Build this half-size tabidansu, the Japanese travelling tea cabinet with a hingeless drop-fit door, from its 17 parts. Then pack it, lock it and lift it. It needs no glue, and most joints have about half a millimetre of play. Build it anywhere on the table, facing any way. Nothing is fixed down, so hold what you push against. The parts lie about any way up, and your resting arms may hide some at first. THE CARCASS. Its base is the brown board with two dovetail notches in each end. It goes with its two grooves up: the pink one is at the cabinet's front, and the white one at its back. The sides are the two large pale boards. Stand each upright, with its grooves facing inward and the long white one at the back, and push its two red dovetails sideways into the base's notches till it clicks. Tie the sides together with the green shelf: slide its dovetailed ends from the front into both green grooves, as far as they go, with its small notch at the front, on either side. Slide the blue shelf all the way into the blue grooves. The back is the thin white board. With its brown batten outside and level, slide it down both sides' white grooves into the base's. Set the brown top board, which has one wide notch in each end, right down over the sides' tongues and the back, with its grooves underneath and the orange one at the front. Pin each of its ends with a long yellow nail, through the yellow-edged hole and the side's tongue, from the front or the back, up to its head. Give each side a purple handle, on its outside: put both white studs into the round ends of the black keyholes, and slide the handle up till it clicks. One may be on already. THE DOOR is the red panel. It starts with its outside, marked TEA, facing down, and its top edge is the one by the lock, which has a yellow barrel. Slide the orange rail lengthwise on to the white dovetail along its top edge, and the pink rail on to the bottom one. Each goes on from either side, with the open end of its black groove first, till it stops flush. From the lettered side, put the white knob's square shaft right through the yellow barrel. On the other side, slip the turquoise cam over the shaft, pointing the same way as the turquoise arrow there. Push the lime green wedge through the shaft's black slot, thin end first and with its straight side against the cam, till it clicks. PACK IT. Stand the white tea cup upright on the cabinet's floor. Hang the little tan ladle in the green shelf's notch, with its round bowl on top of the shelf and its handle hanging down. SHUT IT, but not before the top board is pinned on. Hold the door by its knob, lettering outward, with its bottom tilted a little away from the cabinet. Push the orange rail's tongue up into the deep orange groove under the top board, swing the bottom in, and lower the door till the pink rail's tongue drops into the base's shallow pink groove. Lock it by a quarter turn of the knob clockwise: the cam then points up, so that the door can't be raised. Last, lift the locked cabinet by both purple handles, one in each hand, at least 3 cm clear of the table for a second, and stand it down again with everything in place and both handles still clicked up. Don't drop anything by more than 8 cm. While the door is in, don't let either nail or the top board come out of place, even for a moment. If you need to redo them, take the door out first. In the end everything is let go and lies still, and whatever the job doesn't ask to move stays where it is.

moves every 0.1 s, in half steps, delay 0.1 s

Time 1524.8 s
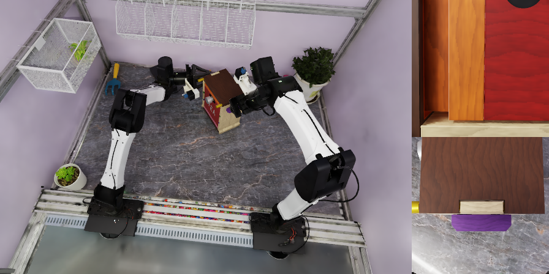C560 R539669377476586545588500547088 L510685428600500509500600499046

L522500500
L522500498
L522502498
L518502498
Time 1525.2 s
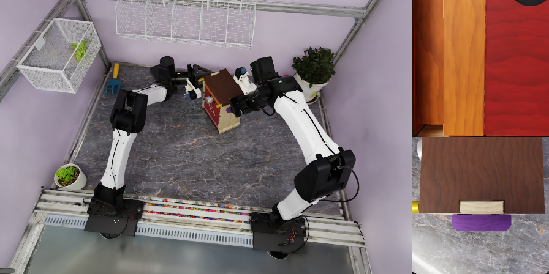C560 R539669377476586545588500547088 L512684428600500509500600499046

L514502498
L512500497
L512500497
L510500497
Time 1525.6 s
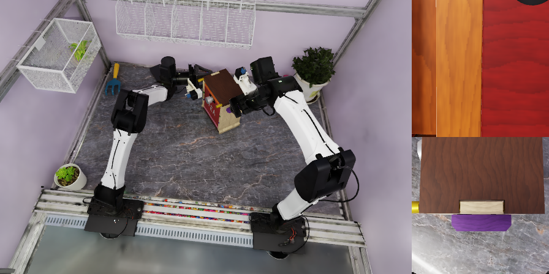C560 R539669377476586545588500547088 L513685428600500509500600499046

L506500497
hold
hold
L498498500502500500492
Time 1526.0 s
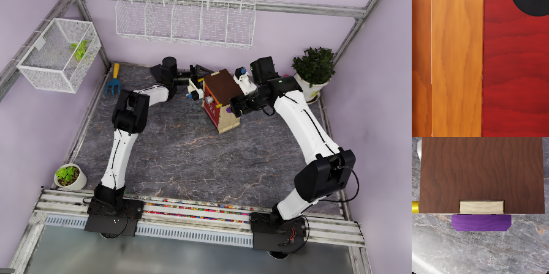C560 R539669377476586545588500547088 L514685428600500509500600499046

L498498500502500500492
L498498500502500500484
L498496500502500500484
L498496500502500500489
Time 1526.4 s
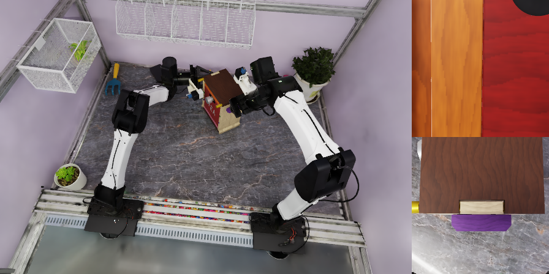C560 R539669377476586545588500547088 L514685428600500509500600499029

hold
hold
hold
L500498500500500500492
L500498498500500500492
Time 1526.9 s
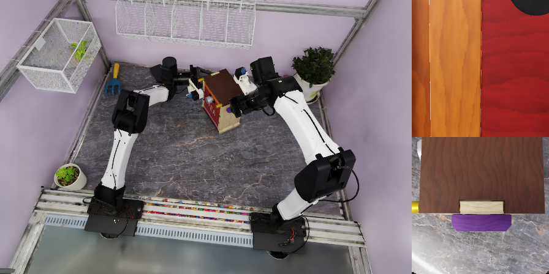C560 R539669377476586545588500547088 L514685428600500509500600500021

L500498500500500500487
L500496500500500500489
L500496498502500500490
L500496498502500500495
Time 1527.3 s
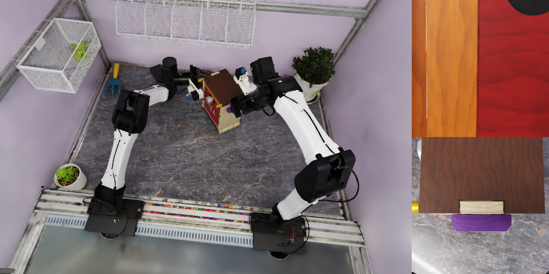C560 R539669377476586545588500547088 L514685428600500509500600499013

L500496500502500500495
L500496500500500500495
L500496500
L500496498
L500496500
L500496500
L500496500
L500496500
L500496500
L500496500
L500496500
L500496500
L500496500
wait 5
L500496500
hold
hold
L500496500
L500496500
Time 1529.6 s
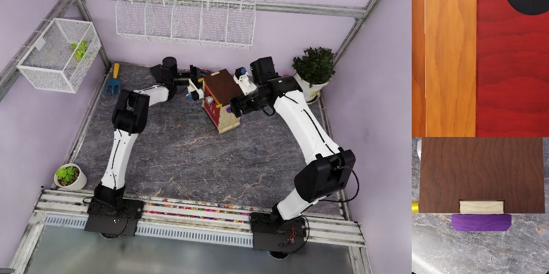C560 R539670377476586545588500547088 L514685428600500509500600499013

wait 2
L500496500
L500494500
L500494498
L500494500
L500494500
L500494500
L500494500
L500494500
L500494500
L500494500
L500496500
L500494500
L500494500
L500494500
L500496500
L500496500
L500496500
L500496500
L500496500
L500496500
L500496500
L500496500
L500496500
L500496500
L498496500
L500496500
hold
L500496498
L500496500
L500496500
L500496500
L500494500
L500494500
L500494500
L500496500
L500494500
L500496500
L500496500
L500496500
L500496500
L500496500
L500496500
L500496500
L500496500
L500496500502500500533
L500496500502500500533
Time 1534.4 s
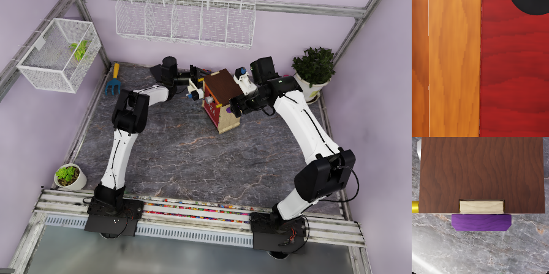C560 R539670377476586545588500547089 L514685428600500509500600499019

L500502500500500500521
L500530500494500503500
L500530502494500503500
L500528500
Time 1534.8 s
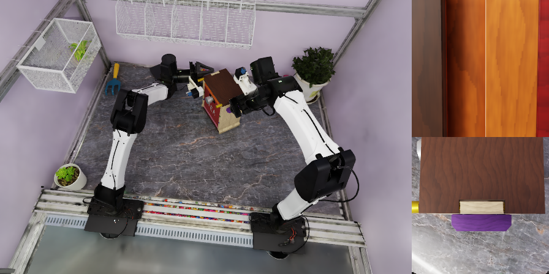C560 R539670377476586545588500547089 L514681428600499510501600502046

L500528500
L500528500
L500526500
L500526500
L500526500
L502524500
L502524500
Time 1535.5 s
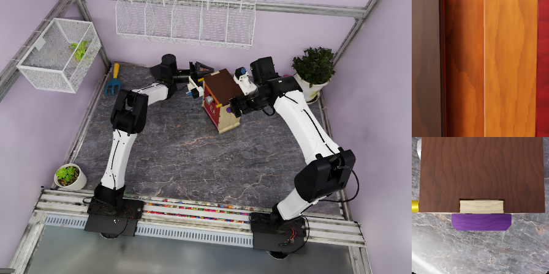C560 R539670377476586545588500547089 L514681428600499510501600502046

L500524500
L500522500494500503500
L500518500494500503500
L500514498
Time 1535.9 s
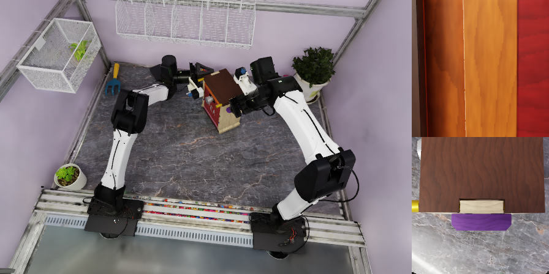C560 R539670377476586545588500547089 L514682428600499510501600502046

L500510500
L500508500
L500504500
hold
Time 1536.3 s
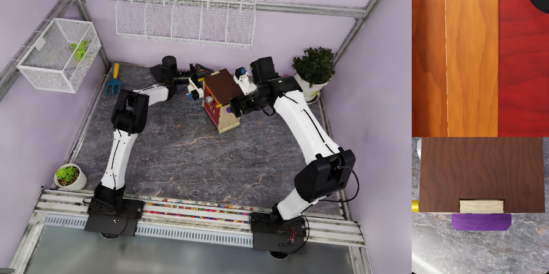C560 R539670377476586545588500547089 L514683428600500510500600501046

hold
L492500499
L482500498
L469500495
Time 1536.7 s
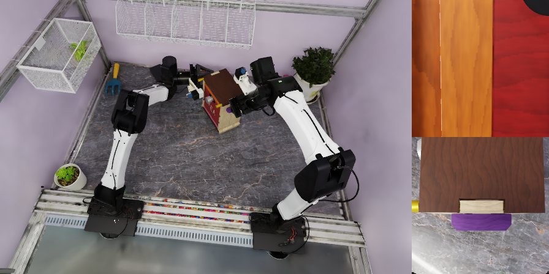C560 R539670377476586545588500547089 L514685428600501510499600499046

L457492495
L441478497506500497500
L436464499511500495500
L447462498510500497500
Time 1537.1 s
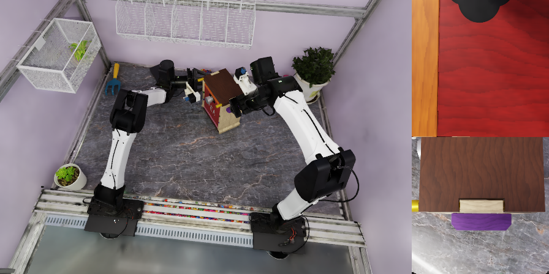C560 R539670377476586545588500547089 L510689427600502509498600496046

L451460497508502497500
L457460495508502497500
L461454492510502497500
L469446491512502497500
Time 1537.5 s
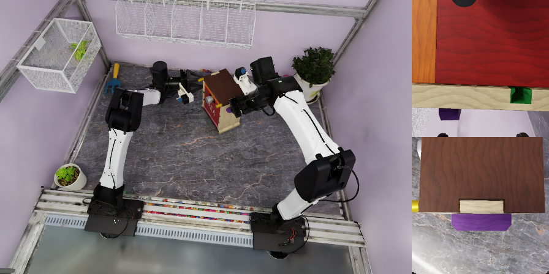C560 R539670377476586545588500547089 L503692427599503510498600494046

L473436493515502494500
L475432493517502494500
L475434493518502496500
L473438495516502496500
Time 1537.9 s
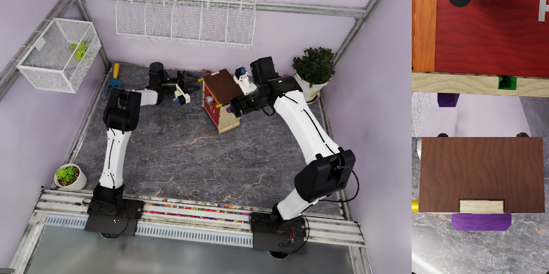C560 R539670377476586545588500547089 L499693427599502510498600493046

L473436495516502496500
L477440495514502496500
L483442494514502496500
L489440495516502496500
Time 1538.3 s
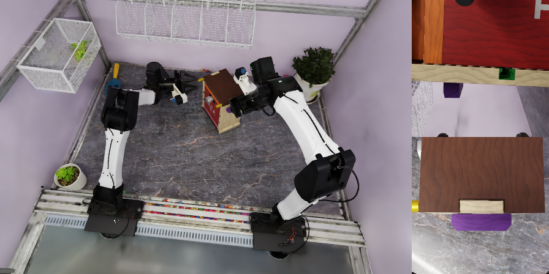C560 R539670377476586545588500547089 L497692427599502510498600493046

L491440495516502496500
L492440497516500496500
L492440497516500496500
L492446497514500496500
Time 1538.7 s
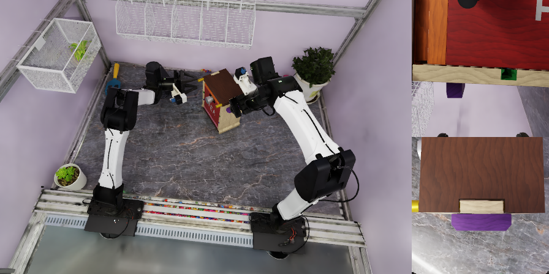C560 R539670377476586545588500547089 L496691426600502509499600494046

L494464499510500497500
L498490500
L500508502
L502514502
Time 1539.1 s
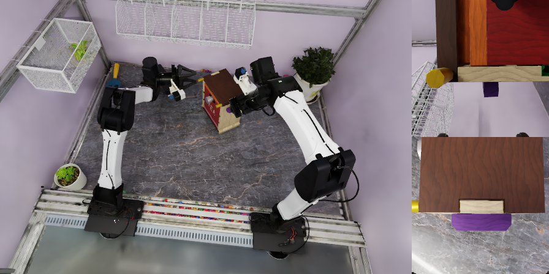C560 R539670377476586545588500547089 L495683426600499509500600502046

L502514502
L500514502
L502512502
L502512502
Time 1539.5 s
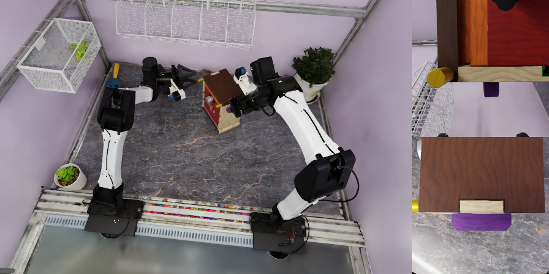C560 R539670377476586545588500547089 L495683426600499509501600501046

L502512502
L500512502
L500512502
L500512502
L500510502
L502508500
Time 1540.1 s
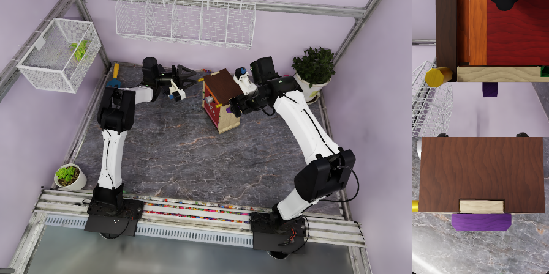C560 R539670377476586545588500547089 L495684426600499509501600501046

hold
hold
hold
hold
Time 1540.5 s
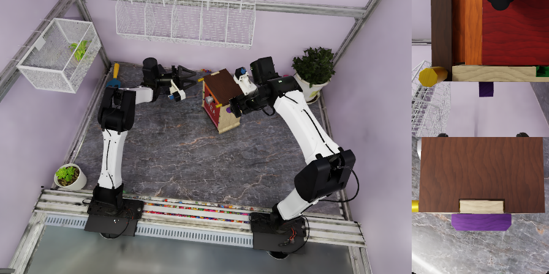C560 R539670377476586545588500547089 L495684426600500509500600500046

hold
hold
hold
hold
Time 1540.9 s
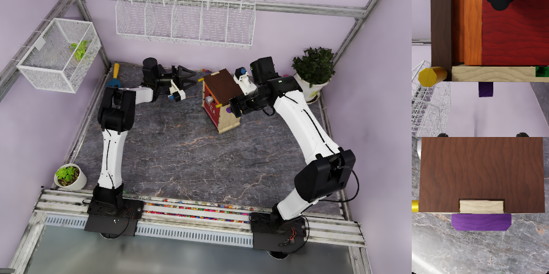C560 R539670377476586545588500547089 L495685426600500509500600500046

hold
hold
hold
hold
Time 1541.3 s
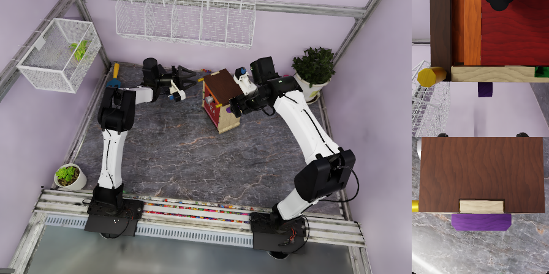C560 R539670377476586545588500547089 L495685426600500509500600500046

hold
hold
hold
hold
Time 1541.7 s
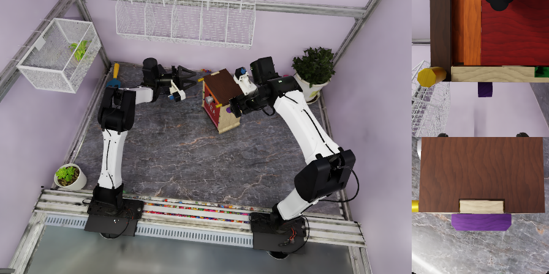C560 R539670377476586545588500547089 L495685426600500509500600500046

done
